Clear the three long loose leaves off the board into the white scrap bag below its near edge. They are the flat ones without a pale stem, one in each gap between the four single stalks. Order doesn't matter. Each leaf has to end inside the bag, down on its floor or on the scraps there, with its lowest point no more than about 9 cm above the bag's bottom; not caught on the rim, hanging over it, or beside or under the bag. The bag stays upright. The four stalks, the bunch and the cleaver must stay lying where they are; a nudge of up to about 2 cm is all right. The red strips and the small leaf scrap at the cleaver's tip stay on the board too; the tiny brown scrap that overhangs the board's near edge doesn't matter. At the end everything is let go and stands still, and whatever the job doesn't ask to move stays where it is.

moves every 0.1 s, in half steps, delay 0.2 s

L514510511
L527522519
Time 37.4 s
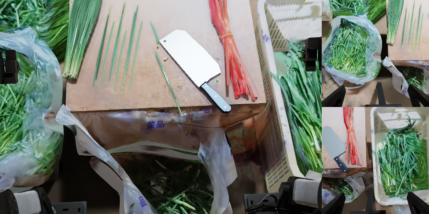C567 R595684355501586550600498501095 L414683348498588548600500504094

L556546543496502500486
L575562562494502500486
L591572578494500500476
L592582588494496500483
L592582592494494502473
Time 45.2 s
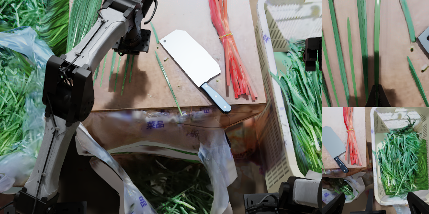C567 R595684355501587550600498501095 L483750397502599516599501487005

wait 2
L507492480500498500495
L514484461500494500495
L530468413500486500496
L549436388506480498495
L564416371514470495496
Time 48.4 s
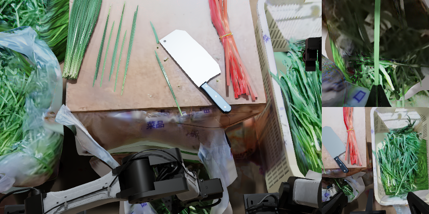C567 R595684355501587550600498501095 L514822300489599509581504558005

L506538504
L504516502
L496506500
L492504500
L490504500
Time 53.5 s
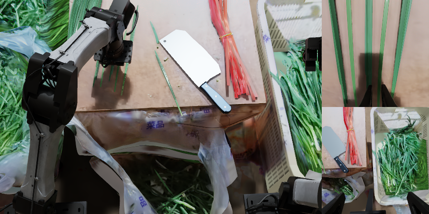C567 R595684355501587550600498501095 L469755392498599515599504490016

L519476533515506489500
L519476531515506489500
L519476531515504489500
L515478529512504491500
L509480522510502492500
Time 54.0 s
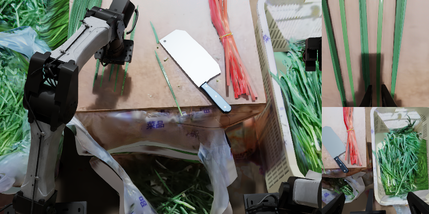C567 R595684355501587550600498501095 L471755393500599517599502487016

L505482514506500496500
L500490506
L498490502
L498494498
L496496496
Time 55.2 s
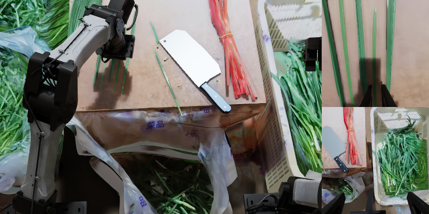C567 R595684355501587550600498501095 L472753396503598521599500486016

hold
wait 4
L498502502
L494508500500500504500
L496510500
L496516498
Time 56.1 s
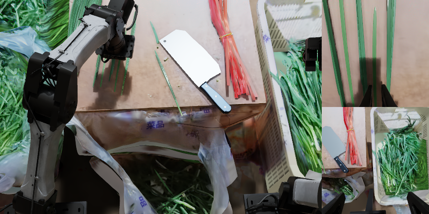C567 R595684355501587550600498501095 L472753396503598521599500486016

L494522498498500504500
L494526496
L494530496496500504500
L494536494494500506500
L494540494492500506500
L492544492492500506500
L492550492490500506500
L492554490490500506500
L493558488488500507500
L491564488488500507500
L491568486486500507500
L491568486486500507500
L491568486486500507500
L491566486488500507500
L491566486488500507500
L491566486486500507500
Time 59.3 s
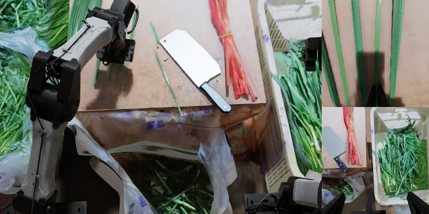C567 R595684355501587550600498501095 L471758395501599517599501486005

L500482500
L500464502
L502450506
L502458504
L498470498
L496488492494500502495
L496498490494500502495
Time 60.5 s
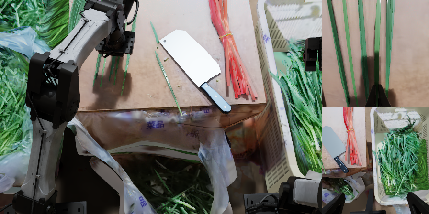C567 R595684355501587550600498501095 L472750396501599517599501486005

L509494482498498500495
L520488463498494500495
L540474418498486500495
L558458381500480500495
L579446359504472498495
L584448362510464496495
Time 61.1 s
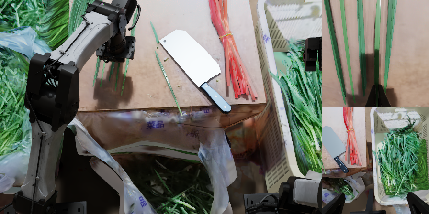C567 R595684355501587550600498501095 L474749385499599510600502491005

L578470361508454498495
L569490359504446500495
L567500357504442500495
L565500353504440500495
L565496353504438500495
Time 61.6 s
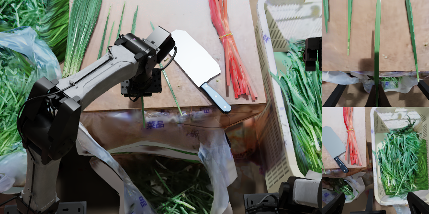C567 R595684355501587550600498501095 L493743354497599511599502510005

L563494355504438498495
L555508352502438502495
L547522350500440504495
L538558364500444506495
L532596377500448508495
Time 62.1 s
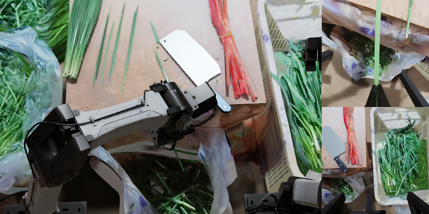C567 R595684355501587550600498501095 L511742323497599511593499538005

L516644413500458508495
L511676442500468508495
L503682474502478504495
L506678492502486498495
L508670496502492494495
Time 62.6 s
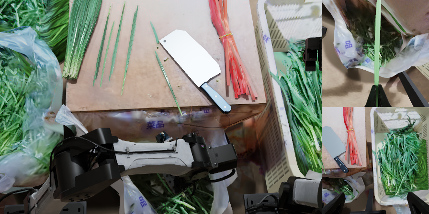C567 R595684355501587550600498501095 L515766304489599509583504556005

L506664498502496494495
L506662498502498494495
L500660498
L496660496
L496658496
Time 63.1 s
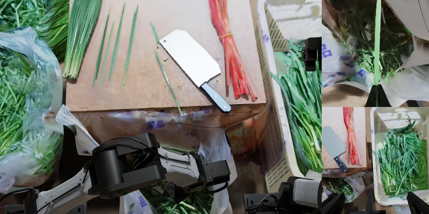C567 R595684355501587550600498501095 L516797305490599509581503559005

L504646498
L506636498
L502606496
L496582496
L488550493
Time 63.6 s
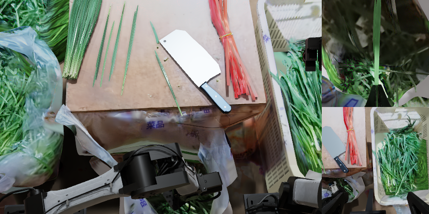C567 R595684355501587550600498501095 L516825305492599509581501559005

L488530493
L482518491
L478518491500500506495
L474518491500500508495
L472518491500500508495
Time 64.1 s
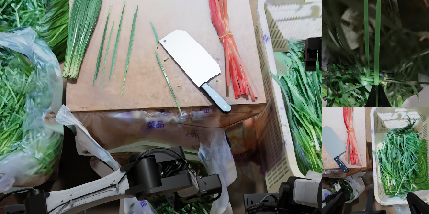C567 R595684355501587550600498501095 L518829305494599510581499559005

L474516491500500508514
L480510493500500506511
L486504495500500504508
L490502498
L490502500
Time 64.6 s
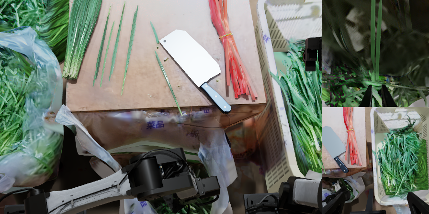C567 R595684355501587550600498501095 L516831304492599510581501559016

L492500500
L492500500
L494500500
hold
hold
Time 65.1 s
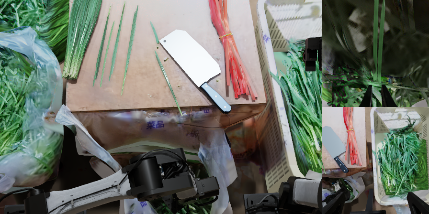C567 R595684355501587550600498501095 L515831304491599509581501559015

hold
L500478502
L500456500
L502408502
L520362505
L540326510502500490500
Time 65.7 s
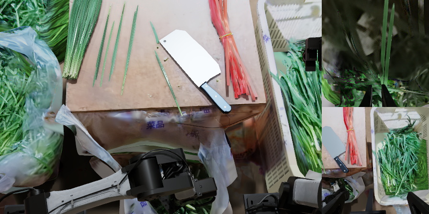C567 R595684355501587550600498501095 L510830303486599508580506559015

L543318512503500488500
L524326507
L504336502
L492338500
L490334500
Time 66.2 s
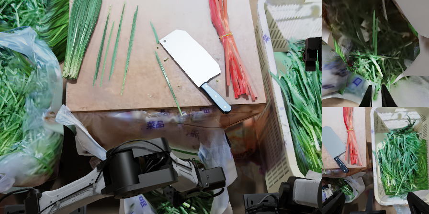C567 R595684355501587550600498501095 L517795304493599510581500559015

L490326502
L490320504
L487316523500508502500
L476314539502514502500
L451334572502522502500
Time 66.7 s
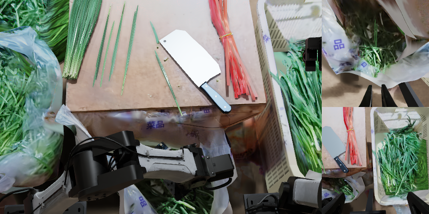C567 R595684355501587550600498501095 L517768304492599510581501559015

L431354599504528504500
L416392624504536504500
L414420636506544504500
L417448642506550500500
L421462645508556498500
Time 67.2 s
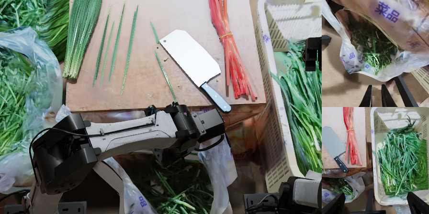C567 R595684355501587550600498501095 L504745324491599511586502551015

L425468647508558496500
L431472651510562492500
L437472657512562491500
L444472664515562489500
L448480666514560491500
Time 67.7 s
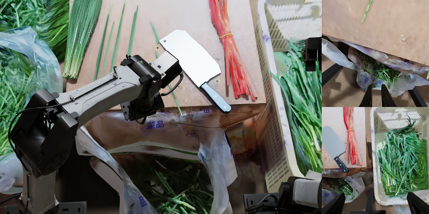C567 R595684355501587550600498501095 L484743352491599512596505528015

L447490662512558491500
L445504660512554493500
L445516658512552493500
L455528642512546491500
L464534624512540491500
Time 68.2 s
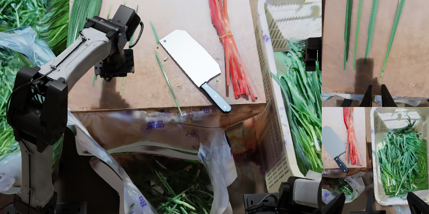C567 R595684355501587550600498501095 L468746382496599516600504504015

L482526595512530491500
L493516576512522491500
L505496556514516491500
L512484545514512491500
L514478537514508491500
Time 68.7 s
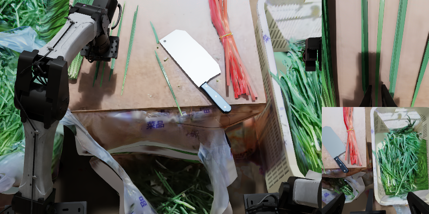C567 R595684355501587550600498501095 L460756396498599515599504490015

L514478535514506491500
L513480533514506491500
L513480533514504491500
L511480529512504493500
L505482522508502494500
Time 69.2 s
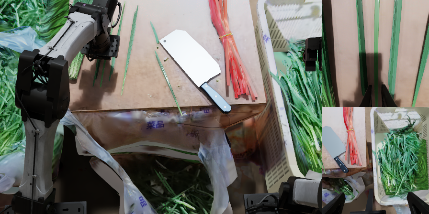C567 R595684355501587550600498501095 L461755397500599517599502487015

L501488514506500496500
L500496504
hold
L500500494
L498502492
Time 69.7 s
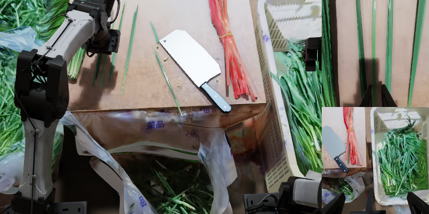C567 R595684355501587550600498501095 L462753401503598522599500486015

L498502492
L498502492
L500498496
L500496498
L500494500
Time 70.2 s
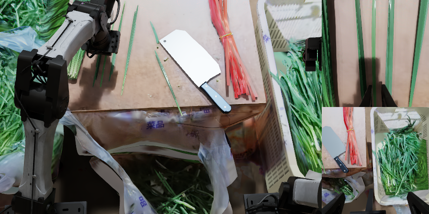C567 R595684355501587550600498501095 L462754400503598521599500486015

L500494500
L500494500
L502494500
L500496500
L500494500
L500496500
L502496500
L496500500500500502500
L492504500500498504500
L492506500
L494512498498498504500
L494518498496498506500
L492520496496498506500
L492526496494498506500
L492532498494498506500
L494534496494498506500
L494538496494498506500
L492544496492498506500
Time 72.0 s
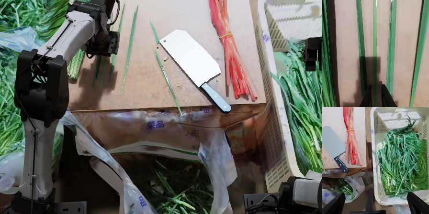C567 R595684355501587550600498501095 L461754399502598520599501487015

L492548494490498506500
L492554494490498506500
L494556492490498506500
L494552494490498506500
L492552492490498506500
L492554492490498506500
